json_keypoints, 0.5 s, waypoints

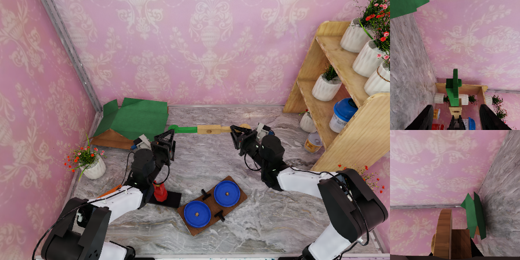R 430 -75 207, 83 55 -7, -6 -3 -100, 17. L 393 155 207, 91 -40 -6, 7 0 100, 58. Camera -117 69 891, 62 0 -78, 0 -100 0
{"right": {"points": [330.3, -140.6, 214.9, 431.3, -74.0, 225.6, 429.3, -75.2, 188.6]}, "left": {"points": [283.3, 203.1, 215.0, 395.6, 154.8, 246.3, 390.2, 155.0, 168.2]}}

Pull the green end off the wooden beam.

{"right": {"points": [331.7, -139.1, 228.2, 432.0, -73.0, 242.2, 431.6, -73.1, 211.3]}, "left": {"points": [286.4, 187.8, 227.8, 390.1, 127.3, 266.9, 389.7, 127.0, 188.0]}}
